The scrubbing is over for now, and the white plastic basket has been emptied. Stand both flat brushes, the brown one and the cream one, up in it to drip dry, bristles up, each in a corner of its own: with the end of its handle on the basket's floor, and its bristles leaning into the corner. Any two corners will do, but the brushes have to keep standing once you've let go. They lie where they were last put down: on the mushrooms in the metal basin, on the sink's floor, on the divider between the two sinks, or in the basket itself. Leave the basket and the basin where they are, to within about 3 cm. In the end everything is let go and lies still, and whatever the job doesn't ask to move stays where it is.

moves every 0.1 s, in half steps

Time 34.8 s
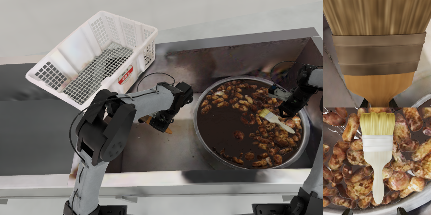C559 R614716356499600498577502563047 L471682339463592516545503589019

R507514496 L451358533529506511490
R504504502 L451358524528508509490
R501498504 L450358520528508506490
L446360516528508506490
L443362510527506508490
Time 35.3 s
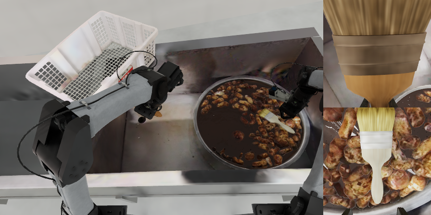C559 R615717356500600497577502563047 L463653343465587535547484587019

L436366505527506511490
L433370505527504511490
L425372505527502513490
L419374505526500516490
L411380513525494520490
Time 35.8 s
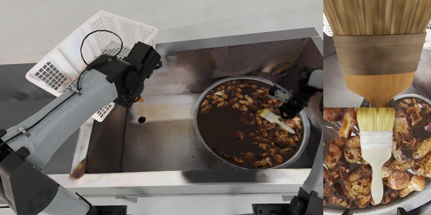C559 R615717356500600497577502563047 L452629343463579549547470583019

L406380523523490525490
L398390547520484530490
L394398562518478533490
L386430578507474540490
L389468592495472544490
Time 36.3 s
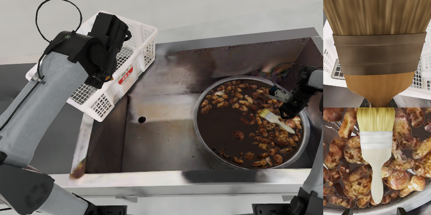C559 R615717356500600497577502563047 L429609352443565551538466586019

L390514596483470543490
L391532595481472541490
L392542586481474538490
L392548578481474538490
L394558568479476533490
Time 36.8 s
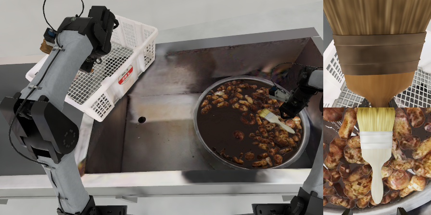C559 R615717356500600497577502563047 L407618370423556530525483595019

L394568562481476532490
L393576552481478529490
L391580542479478528490
L392584534481480526490
L393588530482480525490
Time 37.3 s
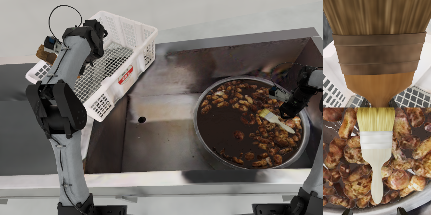C559 R615717356500600497577502563047 L385635378412547510510496599019

L403580523487482521490
L413572519491484520490
L429554515498488518490
L439538514502490517490
L456520509502494514490
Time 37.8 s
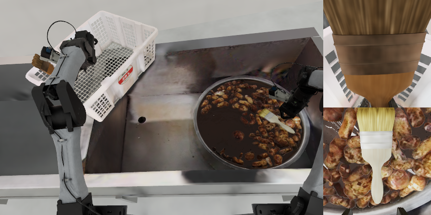C559 R615717356500600497577502563047 L370646382408540502500494600019

L469518505500496511490
L482522498491498508490
L489518497489500505490
L490516496490500507490
L490516496491498505490
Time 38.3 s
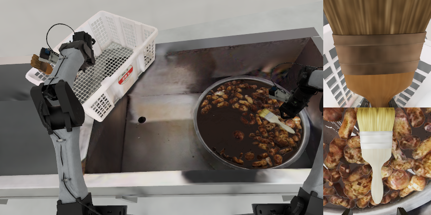C559 R615717356500600497577502563047 L368648383407538502499492600019

L492512494490498504490
L492506497493498504490
L491504503497498506490
L493508501
L497510500
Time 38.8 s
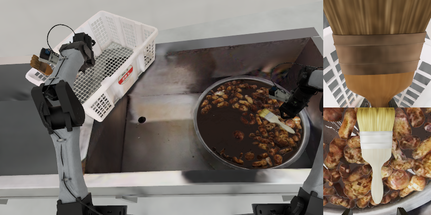C559 R615717356500600497577502563047 L367648382407536501498494600019

L500506500
hold
hold
hold
hold
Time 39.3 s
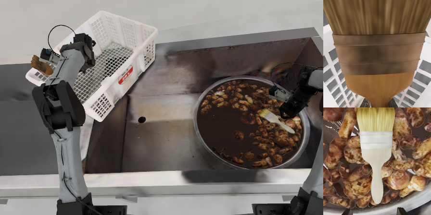C559 R615717356500600497577502563047 L367649383406535500498495600019

hold
R501520499 L496506498
R503540494501498501500 L490510496
R503566489 L479524487496502498490
R499580479494498506500 L472530479493502498490
R499576476494498506500 L471514475493502498490
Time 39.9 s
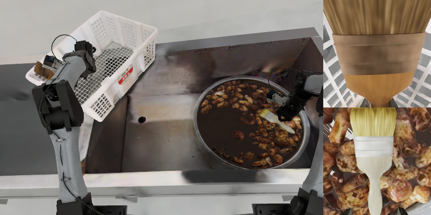C559 R615726355501600498577501564047 L363658382406535499498497600019

R503550486 L482480484
R506534494 L492472488
R504530499 L495480491
R503534497 L494482494504502496490
R502532490 L494480494504502496490
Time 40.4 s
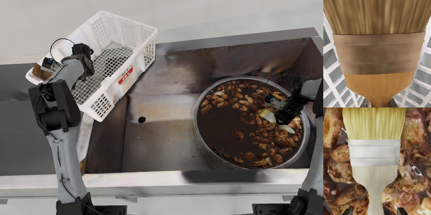C559 R616732355501600498577501564047 L361658380406534499499499600019

R500528492 L493484493504502496490
R503524494 L492486491503502494490
R503524497 L493490490503502494490
R503524494 L493492490503500494490
R502524493 L492494491503500494490
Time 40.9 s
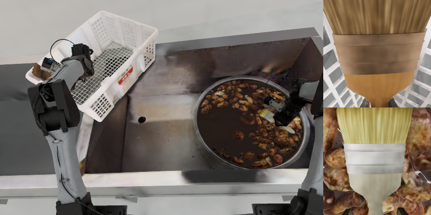C559 R616735355501600498577501564047 L361658381406533500499498600019

R500524492 L492496491503500494490
R502518493 L490496490503500494490
R502514493 L490496490503500494490
R503510494 L493496490502500493490
R503510494 L493496490502502493490
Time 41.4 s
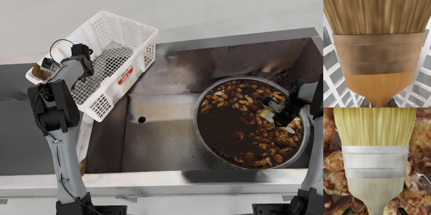C559 R616737355501600498577501564047 L360658380406533500499498600019

R502510493 L493496490502502493490
R499510493 L496496493502502493490
R499506496
hold
L501496501
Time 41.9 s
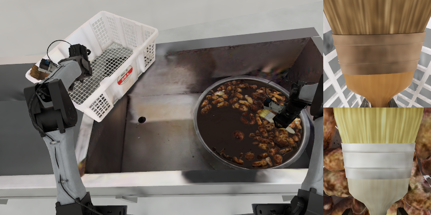C559 R616738354499600497577502564047 L360658379407536500500498600019

hold
hold
hold
hold
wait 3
R500500500500500500460 L500496500501498501522
